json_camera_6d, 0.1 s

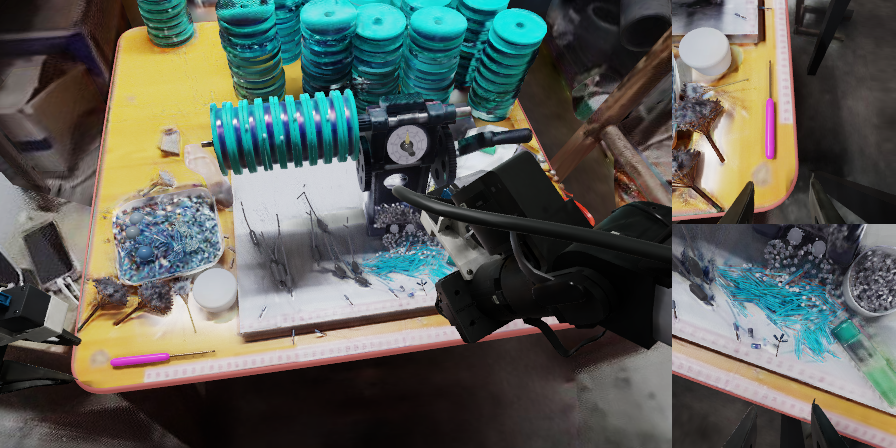R 137 85 537, -19 24 95, 87 -40 28, 34. L -283 140 491, 67 38 64, 9 81 -58, 35. Camera 560, 2 -53 -85
{"right": {"position": [0.137, 0.085, 0.537], "rotation": [-0.448, -0.885, 0.128, 0.873, -0.402, 0.277], "gripper": 0.034}, "left": {"position": [-0.283, 0.140, 0.491], "rotation": [0.737, -0.445, -0.509, 0.092, 0.812, -0.577], "gripper": 0.035}}

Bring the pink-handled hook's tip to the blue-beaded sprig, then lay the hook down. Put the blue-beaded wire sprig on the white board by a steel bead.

{"right": {"position": [0.129, 0.069, 0.526], "rotation": [-0.437, -0.897, 0.073, 0.873, -0.402, 0.277], "gripper": 0.034}, "left": {"position": [-0.285, 0.123, 0.487], "rotation": [0.719, -0.431, -0.545, 0.098, 0.840, -0.534], "gripper": 0.035}}
